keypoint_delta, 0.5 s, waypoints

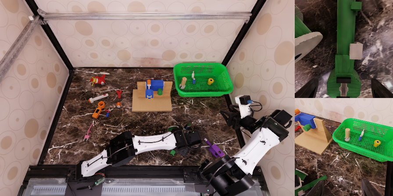R 380 650 341, -39 45 80, 90 2 43, 53. L 169 888 237, 14 97 19, 83 -1 -56, 77. Camera 912, 0 85 53, 100 0 0

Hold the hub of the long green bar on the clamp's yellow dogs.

R500500500496499498504498502 L501500503496500502504500497
